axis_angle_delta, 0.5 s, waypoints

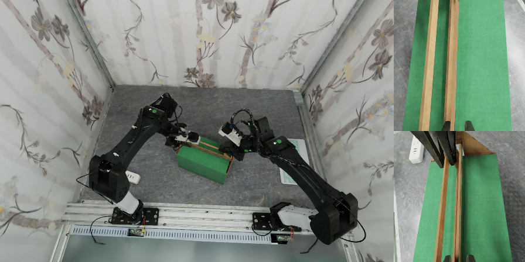R 243 -57 213, 15 78 -61, 93 -32 -19, 13. L 267 81 195, -8 -63 -77, -92 34 -18, 13. Camera -122 33 974, 50 2 -86, 4 -100 0

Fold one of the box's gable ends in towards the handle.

right position: -0.5 -0.6 2.8; rotation: -0.93 0.35 -0.07 9.8; gripper: 7.2
left position: 1.6 3.7 2.5; rotation: -0.43 0.85 0.30 6.3; gripper: 3.2
